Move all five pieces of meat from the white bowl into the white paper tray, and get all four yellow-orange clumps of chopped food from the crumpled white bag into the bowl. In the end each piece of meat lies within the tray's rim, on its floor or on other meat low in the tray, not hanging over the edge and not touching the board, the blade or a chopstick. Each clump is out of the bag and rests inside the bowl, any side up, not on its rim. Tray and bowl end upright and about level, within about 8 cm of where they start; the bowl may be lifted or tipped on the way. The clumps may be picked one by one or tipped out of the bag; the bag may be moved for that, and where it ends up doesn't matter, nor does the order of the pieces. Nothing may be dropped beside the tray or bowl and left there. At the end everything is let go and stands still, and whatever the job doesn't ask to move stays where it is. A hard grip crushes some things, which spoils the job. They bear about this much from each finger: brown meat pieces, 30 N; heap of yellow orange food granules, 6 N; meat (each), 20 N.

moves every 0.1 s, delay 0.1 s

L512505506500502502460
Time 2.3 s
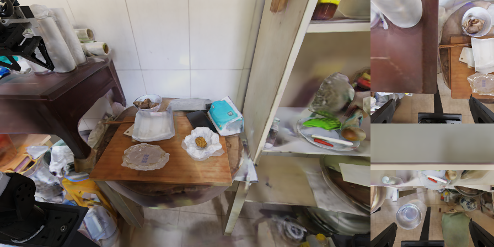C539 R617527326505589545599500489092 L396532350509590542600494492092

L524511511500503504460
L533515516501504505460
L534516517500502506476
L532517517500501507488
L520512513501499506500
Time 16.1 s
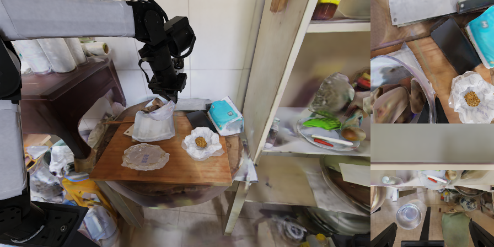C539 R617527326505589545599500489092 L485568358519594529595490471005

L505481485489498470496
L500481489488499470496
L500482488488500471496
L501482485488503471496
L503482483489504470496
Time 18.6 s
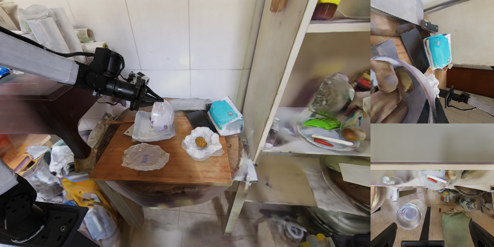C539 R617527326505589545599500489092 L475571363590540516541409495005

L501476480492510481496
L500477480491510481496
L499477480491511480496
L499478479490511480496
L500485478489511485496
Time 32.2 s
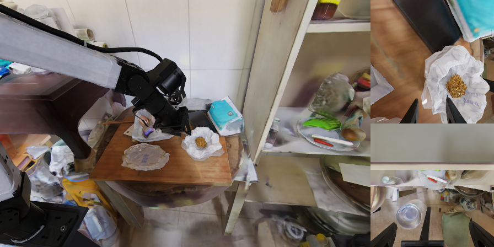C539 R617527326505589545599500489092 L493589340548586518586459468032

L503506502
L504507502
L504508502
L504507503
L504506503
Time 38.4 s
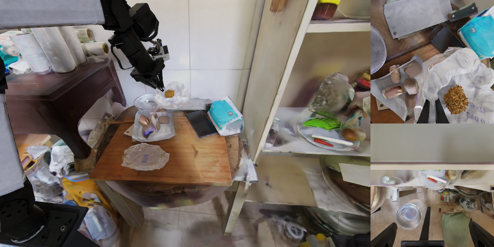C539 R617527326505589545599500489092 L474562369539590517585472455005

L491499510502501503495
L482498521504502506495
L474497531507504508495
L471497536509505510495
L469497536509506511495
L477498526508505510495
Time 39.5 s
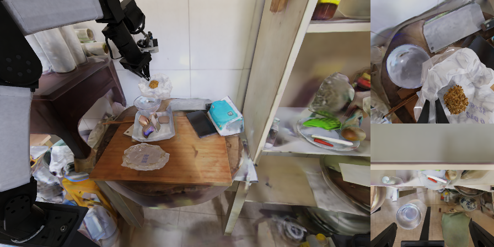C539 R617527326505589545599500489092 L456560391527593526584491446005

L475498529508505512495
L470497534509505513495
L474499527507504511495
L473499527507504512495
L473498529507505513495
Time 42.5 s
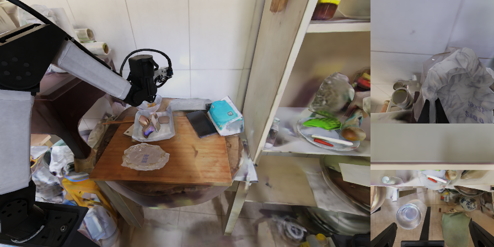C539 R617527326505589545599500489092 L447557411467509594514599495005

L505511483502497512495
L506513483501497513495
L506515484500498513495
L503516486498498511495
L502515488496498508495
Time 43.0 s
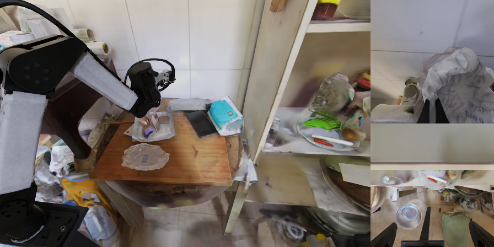C539 R617527326505589545599500489092 L449556408465497594504600505005

L501514490495499505495
L502512490496499503495
L502511490497499502495
L502511490497499501495
L501508492
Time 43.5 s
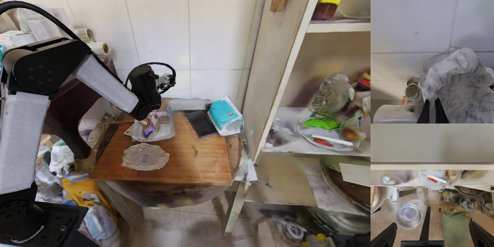C539 R617527326505589545599500489092 L450558407464497593499600502005

L500504495
L499501498
hold
hold
hold
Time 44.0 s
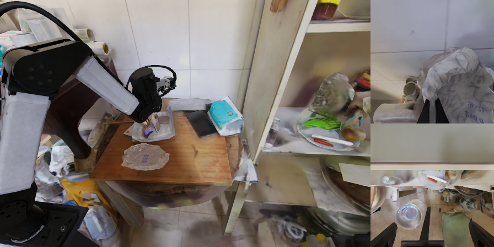C539 R617527326505589545599500489092 L450560405464498593498600501005

hold
L499487502496500495495
L498474504490500490495
L497450504492498480495
L498423508499496470495
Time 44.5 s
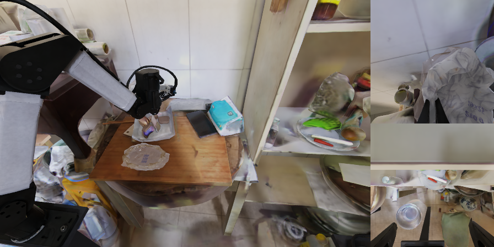C539 R617527326505589545599500489092 L449566405462516591490597479005

L500427510508496470495
L505438507507496470495
L507455502498497474495
L511461497496496471495
L514458495500493466495
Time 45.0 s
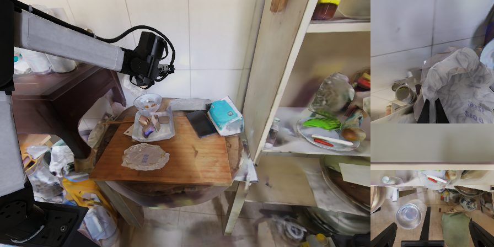C539 R617527326505589545599500489092 L449552404461538584510592463005

L520466489500492465495
L527476484499492465495
L532487481496492466495
L533497481494491468495
L533503481492491469495
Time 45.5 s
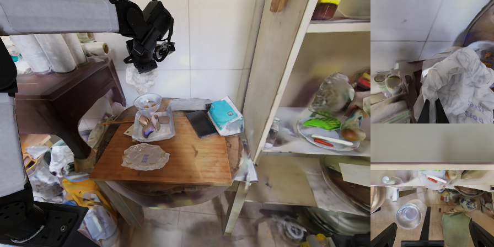C539 R617527326505589545599500489092 L453544394466559573541579455006

L533504479491491470495
L534505477491491470495
L535505476490491471495
L535508474488492472495
L535510473487492472495
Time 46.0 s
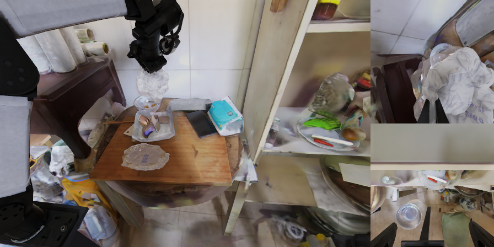C539 R617527326505589545599500489092 L462547382479578559566556450006

L536511470487492473495
L537511468486492473495
L534513469485493474495
L530515470484493475495
L527518469486493477495
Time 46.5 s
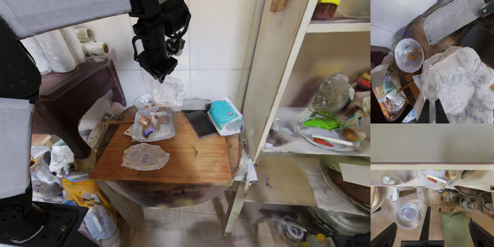C539 R617527326505589545599500489092 L474555370498591542583525450006

L527514466489494477495
L525507466491495479495
L523507467492495480495
L523512470492495480495
L521515470492496481495
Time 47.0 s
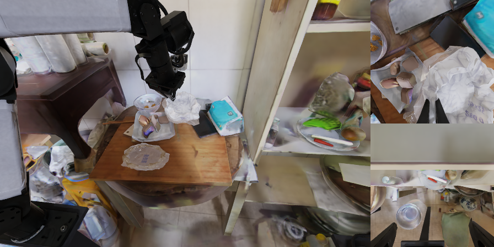C539 R617527326505589545599500489092 L483566358517594531590499455006

L520518470491496482495
L521517470491496481495
L520515472491496482495
L518517474491496483495
L516516478492496484495
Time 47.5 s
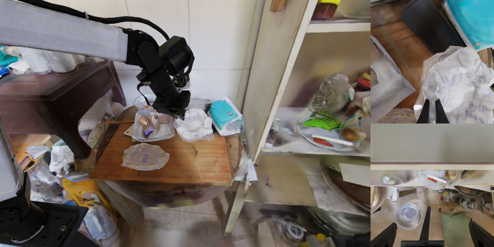C539 R617527326505589545599500489092 L491579348534591524590476462006

L511509483494497488495
L508507488495498491495
L508503493498500492495
L507504494499500494495
L505500495500501495495
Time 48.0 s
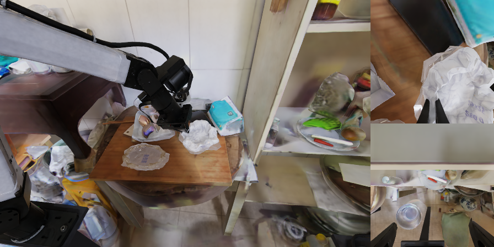C539 R617527326505589545599500489092 L494588342542588520588465469006

L505499497500501496495
L504500499500501496495
L504500499500501496495
L504502499500502496495
L504503499500502497495
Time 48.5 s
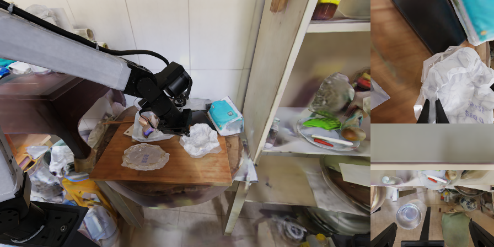C539 R617527326505589545599500489092 L494591341544588520588463470006

L503504499500502497495
L503504499499501497495
L503502499
L503500500
L503499500
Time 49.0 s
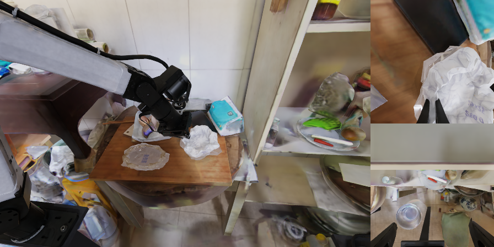C539 R617527326505589545599500489092 L494593341545587520587461470006

L503499500
L503499501
L502499501
hold
hold
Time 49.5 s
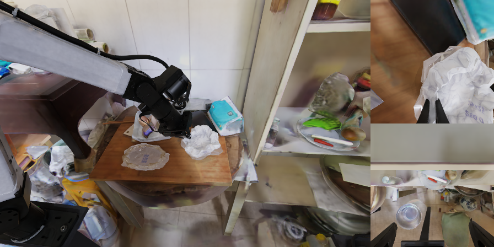C539 R617527326505589545599500489092 L495593341547586519586460470006

L501500501501501500535
L500501501501501500535
L500501501501501501522
hold
hold
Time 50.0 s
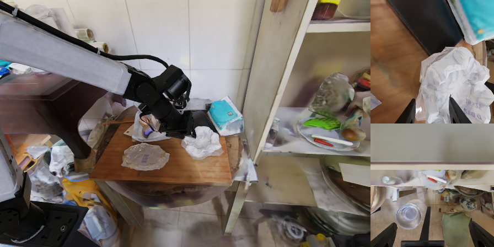C539 R617527326505589545599500489092 L496593341548586519586459469040

hold
hold
hold
hold
hold
hold
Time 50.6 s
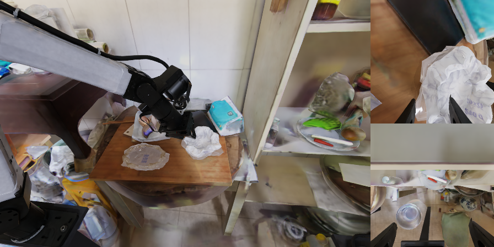C539 R617527326505589545599500489092 L495593341547586518586460468040

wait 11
L501498501
hold
L501498501
L501498501
L501498501
hold
hold
hold
hold
L498486501
L495473502
L492454505
L490437509502500496500
L484437520503498497500
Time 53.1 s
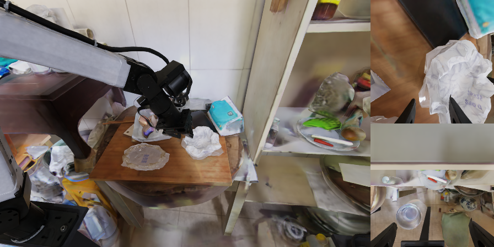C539 R617527326505589545599500489092 L492588340542590515588464470040

L480447527502497499500
L480466523501498501500
L478480525500497505500
L475489527499497508500
L473496532498495511500
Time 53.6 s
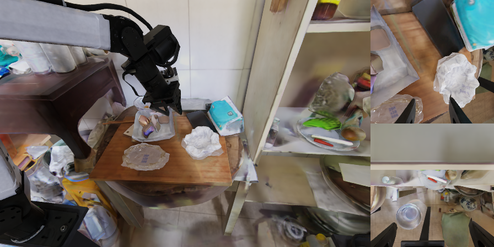C539 R617527326505589545599500489092 L484572349537591517591468475040

L469504535497494513500
L469506535497494514500
L471505534498495513500
L472509533498496510500
L472514533497497507500
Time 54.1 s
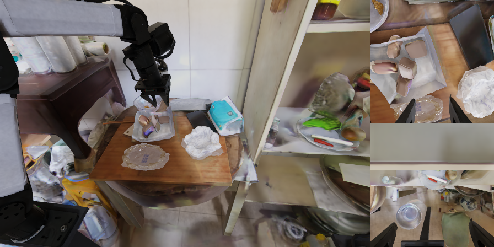C539 R617527326505589545599500489092 L472572361518597513597484484040

L471517530495497506500
L478514521496498504500
L484513516497499503500
L487512513497500502500
L487513513496500502500
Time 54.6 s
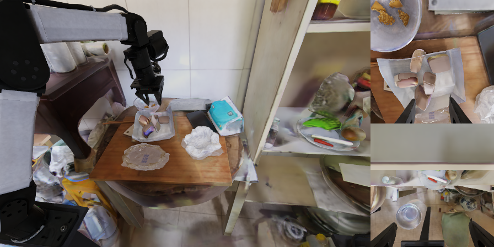C539 R617527326505589545599500489092 L464577371511599509599490489040

L486513511496499502500
L489511509496499501500
L492508507
L493507506498500500500
L493508505497499500500
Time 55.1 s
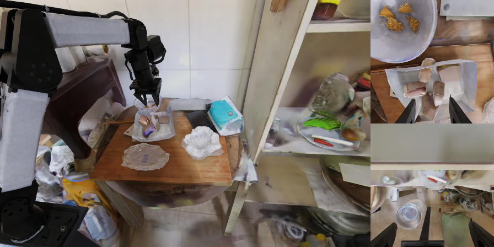C539 R617527326505589545599500489092 L460580375508599506599492490040

L493508505497499501500
L493509505497499500500
L495507504
L496504502
L498503501
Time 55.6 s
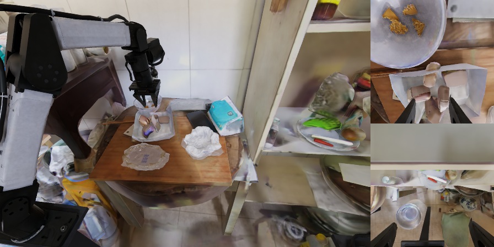C539 R617527326505589545599500489092 L458582377507600505599493491040

L498503500
L498503500
L498503500
L498503500
L499502499
hold
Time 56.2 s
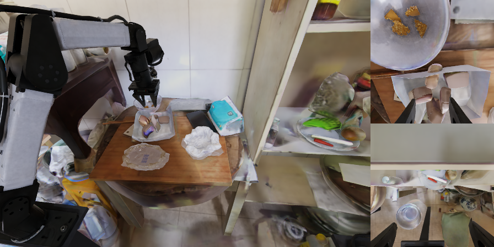C539 R617527326505589545599500489092 L457583378507600504599493492040

hold
hold
hold
hold
L500504499499500501506
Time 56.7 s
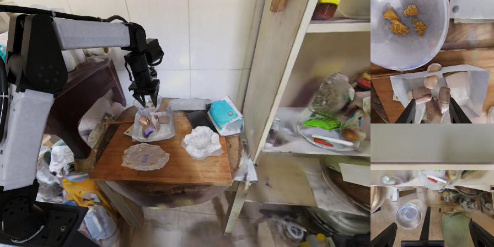C539 R617527326505589545599500489092 L458583378508600504599492492040

L499507499498500501506
L499510499
L500511500498500502500
L499511499
L499512499
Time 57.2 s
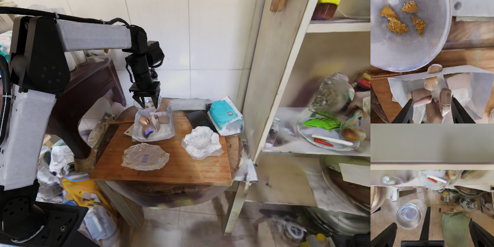C539 R617527326505589545599500489092 L457585377507600502599493492045

L499509499498500502500
L499510499
L499513499
L499512500498500502500
L499512499
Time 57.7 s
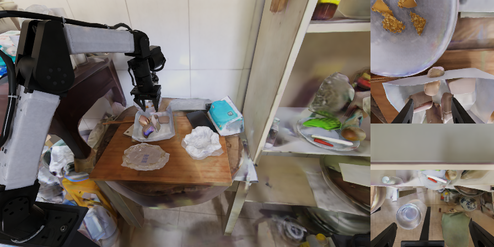C539 R617527326505589545599500489092 L457588377506600500600494492045

L499514499
L499512500498500502500
L499512499
L498514499498500502500
L499512499
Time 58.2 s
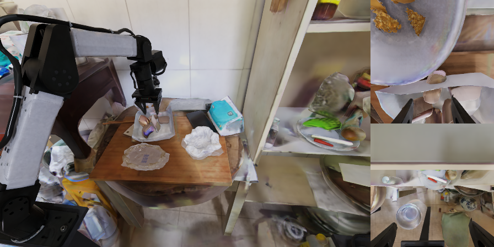C539 R617527326505589545599500489092 L457592377504600497600496492045

L499512499498500502500
L498514498497500502500
L498516498497500502500
L499513500
L498510499498500502500
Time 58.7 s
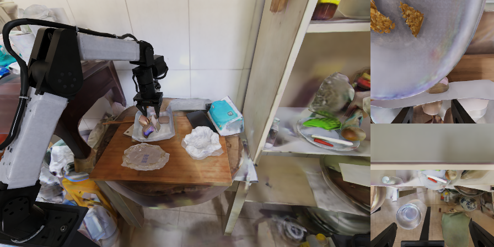C539 R617527326505589545599500489092 L457595377503600495600497492045

L499509499
L499507500
L500504502
L500502502
L500502502
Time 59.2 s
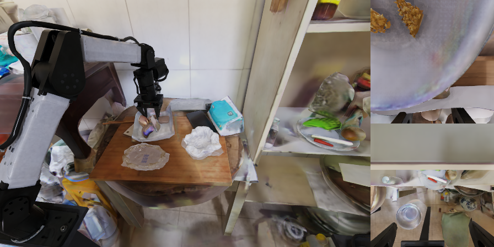C539 R617527326505589545599500489092 L457597377502600494600497492045

L500502502
L500502502
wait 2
L500501500501500500495
L500501500500500500495
L500501499500500500495
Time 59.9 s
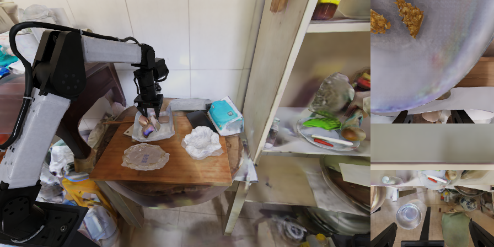C539 R617527326505589545599500489092 L457597377502600494600498492042

L500501499500500500495
L500501499500500500495
hold
hold
hold
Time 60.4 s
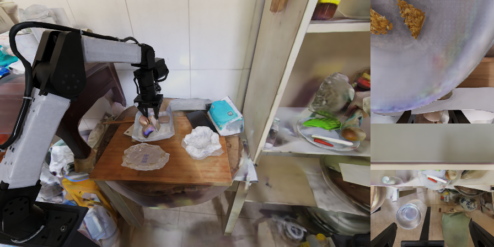C539 R617527326505589545599500489092 L457597377501600494600498492037

hold
L500501499500500500495
L500501499500500500495
L500501498500500500495
L500501498500500500508
L500501498
L500501498
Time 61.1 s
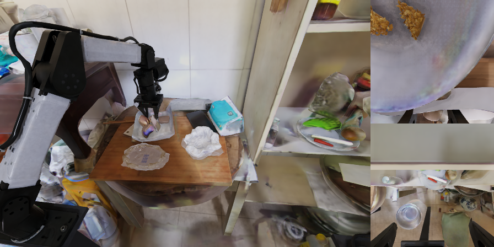C539 R617527326505589545599500489092 L457597377502600494600498492035

L500501498
L500501498
L500501498
L500501498
L500501498
L500501498
L500501498
L500501498
L500501498
L500501498
L500501498
L500501498
L500501498
L500501498
L500501498
L500501498
L500501498
L500501498
L499501498
L500501498
L500501498
L500501498
L500501498
L500501498
L500502498
L499502498
L500501497
L500501497
L499494498501500499500
L500486498502500498500
L500479498504500498500
L500472498505500497500
L500465499506500496500
L501460499507500495500
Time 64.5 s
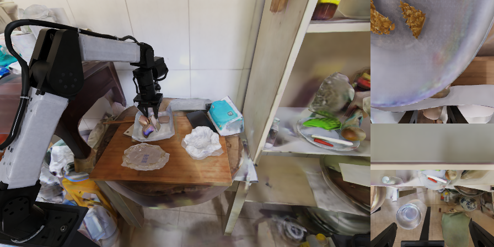C539 R617527326505589545599500489092 L457596377502600496600497492034

L501465499506500496500
L500472498505500497508
L500480498503500498500
L499483497
L500482498503500498508
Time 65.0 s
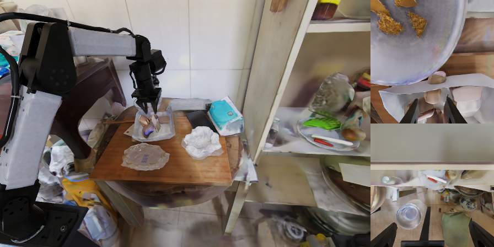C539 R617527326505589545599500489092 L457591378505600499600495492033

L500482498503500498500
L500484498
L500489498
L500496498500500500508
L500501499
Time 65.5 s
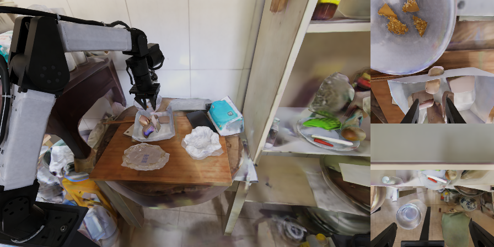C539 R617527326505589545599500489092 L457586377507600503599494492031

L500503499
L501502500
L501502500499500500508
L501502500
L501502500
L501502501500500500508
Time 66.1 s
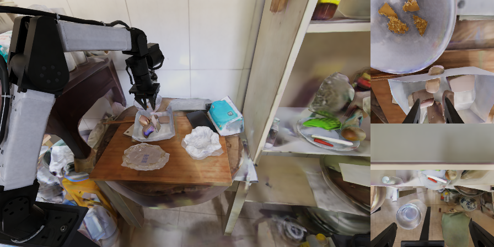C539 R617527326505589545599500489092 L457586377507600502599494492028

L501502501
L501502501
L500502501500500500508
L500502501
hold
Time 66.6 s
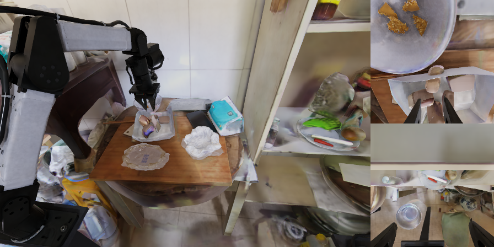C539 R617527326505589545599500489092 L457586377507600502599494492025

L500502499
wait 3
L500505499498500500522
L500508499498500501522
L500510499497500501511
L500511499497500501500
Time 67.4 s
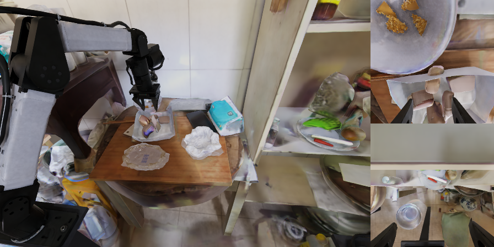C539 R617527326505589545599500489092 L457587377506600501599494492046

L500511499
L500509500498500500500
L499510499497500501500
L499512499497500501500
L499513499497500501500
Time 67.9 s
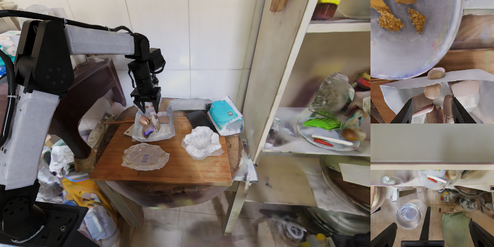C539 R617527326505589545599500489092 L457590376505600498600495492047

L500510500497500501500
L499511499497500501500
L500511501
L500508501498500500500
L500509500
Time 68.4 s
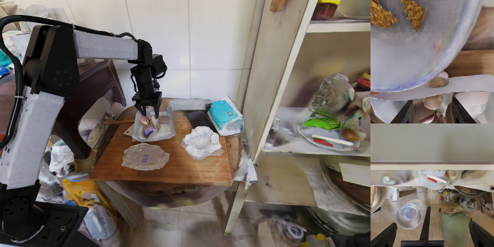C539 R617527326505589545599500489092 L457594376504600495600496492047

L500511500497500501500
L500511500497500501500
L500511502
L501509502498500500500
L501506502
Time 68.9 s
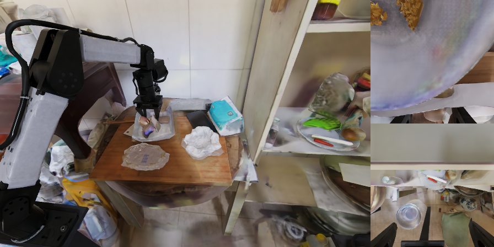C539 R617527326505589545599500489092 L456598375502600492600497492047

L501504503
L501500504
L501500504
L501500504
L501500504
L500500503
